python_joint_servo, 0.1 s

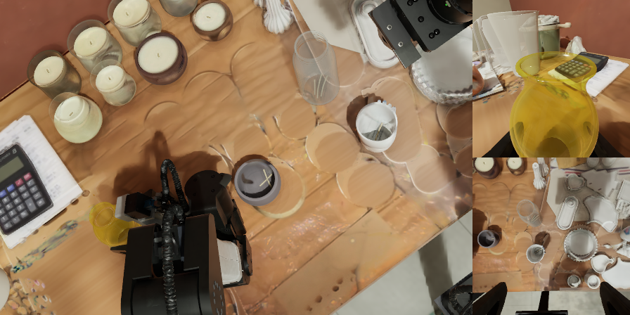R joints -13 77 98 -84 -5 -11, 275 -270 319, 47 -2 -88, -3 -100 0, 94. L joints -27 130 45 63 -80 -17, 400 200 53, 59 80 -7, 80 -60 -10, 60. Camera 6 10 919, 40 -3 -92, -55 -80 -22
right.servo_j([-0.231, 1.342, 1.719, -1.463, -0.093, -0.186])
right.gripper.move(0.094)
left.servo_j([-0.476, 2.277, 0.784, 1.100, -1.399, -0.290])
left.gripper.move(0.060)

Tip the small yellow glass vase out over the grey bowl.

left.servo_j([-0.453, 2.304, 0.759, 1.245, -1.322, -0.274])
left.gripper.move(0.020)
